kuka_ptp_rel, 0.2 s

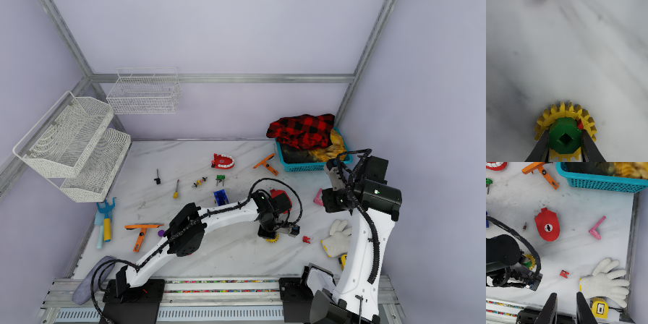R joints -24 62 82 -83 -17 -29, 215 -344 290, 49 9 -87, 17 -98 0, 18. L joints -65 144 125 -59 10 41, 195 -196 28, -8 -27 -96, -96 29 0, 28. Camera -105 -70 883, 62 -1 -79, -1 -100 1

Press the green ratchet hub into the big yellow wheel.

R: GRIP(17.9)
L: PTP_REL {A1 0.00, A2 -0.81, A3 2.48, A4 -1.66, A5 0.77, A6 0.20}
L: GRIP(0.0)
